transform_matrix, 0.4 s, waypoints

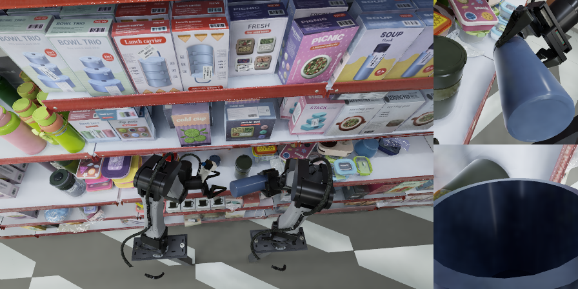R 260 -209 155, 38 51 -77, -87 -8 -48, 75. L 252 -21 213, 12 -95 -30, -89 -24 39, 93. Camera -119 -1 1181, 50 -1 -87, -5 -100 -2
right matrix: 0.305 -0.874 0.380 0.260 -0.859 -0.079 0.506 -0.209 -0.412 -0.480 -0.774 0.155; gripper: 0.075
left matrix: 0.436 -0.892 0.119 0.252 -0.223 -0.236 -0.946 -0.021 0.872 0.386 -0.302 0.213; gripper: 0.093

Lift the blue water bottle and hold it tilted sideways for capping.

right matrix: 0.158 -0.925 0.344 0.268 -0.887 0.020 0.461 -0.206 -0.433 -0.379 -0.818 0.164; gripper: 0.054
left matrix: 0.452 -0.884 0.119 0.247 -0.230 -0.245 -0.942 -0.021 0.862 0.398 -0.314 0.209
